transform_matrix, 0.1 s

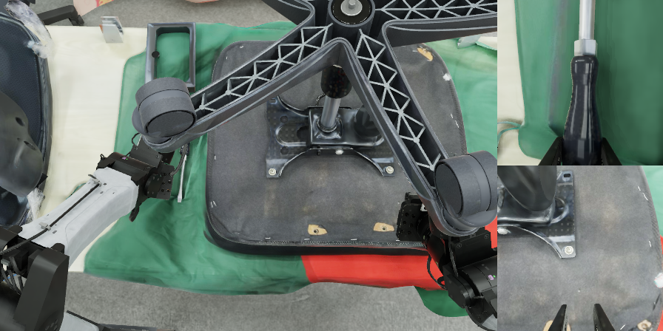R 283 -242 155, 66 1 -75, 1 -100 0, 24. L 326 263 39, 32 24 -92, -1 -97 -26, 32. Camera 62 37 909, 33 2 -94, 7 -100 0
right matrix: 0.751 0.015 0.660 0.283 0.014 -1.000 0.007 -0.242 0.660 0.004 -0.751 0.155; gripper: 0.024
left matrix: 0.949 -0.012 0.316 0.326 -0.093 -0.966 0.243 0.263 0.302 -0.260 -0.917 0.039; gripper: 0.032

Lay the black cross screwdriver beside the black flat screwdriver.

right matrix: 0.752 0.016 0.659 0.283 0.015 -1.000 0.007 -0.242 0.659 0.005 -0.752 0.155
left matrix: 0.949 0.001 0.316 0.328 -0.082 -0.965 0.248 0.260 0.305 -0.262 -0.916 0.028; gripper: 0.026
